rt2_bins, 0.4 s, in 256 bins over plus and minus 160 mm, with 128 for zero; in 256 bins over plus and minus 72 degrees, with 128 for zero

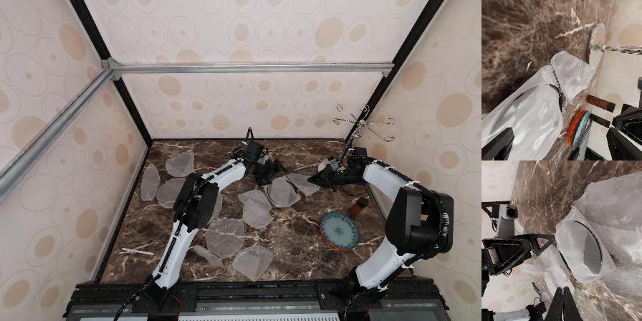R 389 -239 125, 30 74 -60, -25 -55 -80, 0. L 436 -112 82, 9 -80 -60, 6 -59 80, 96. Camera -58 62 795, 64 -1 -77, -1 -100 1

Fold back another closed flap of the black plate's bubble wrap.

0 128 128 128 128 128 128 255 125 114 131 128 128 129 8
